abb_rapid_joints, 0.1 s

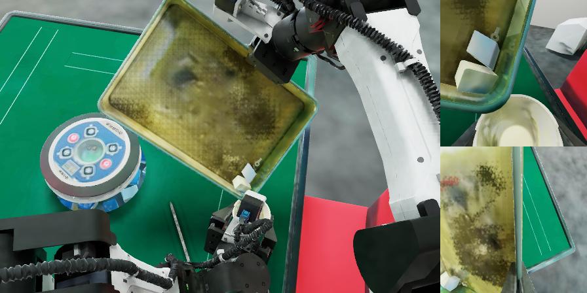R joints 26 120 135 -71 -19 -46, 429 37 283, 33 52 -79, 94 -27 21, 3. L joints -65 95 20 45 -50 -24, 252 -8 78, 93 -18 -33, -20 -98 -1, 65. Camera -4 -3 720, 51 11 -85, 22 -98 1
T_ROB_R: MoveAbsJ [25.7,120.3,135.1,-71.5,-19.0,-46.1], vmax, fine, tool0;
T_ROB_R: g_MoveTo 2.9;
T_ROB_L: MoveAbsJ [-65.2,95.4,20.3,44.5,-49.8,-23.9], vmax, fine, tool0;
T_ROB_L: g_MoveTo 64.6;

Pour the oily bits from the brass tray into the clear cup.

T_ROB_R: MoveAbsJ [26.3,117.0,135.3,-67.9,-20.0,-46.5], vmax, fine, tool0;
T_ROB_R: g_MoveTo 0.0;
T_ROB_L: MoveAbsJ [-65.3,95.4,20.2,44.0,-49.9,-23.8], vmax, fine, tool0;
T_ROB_L: g_MoveTo 50.4;
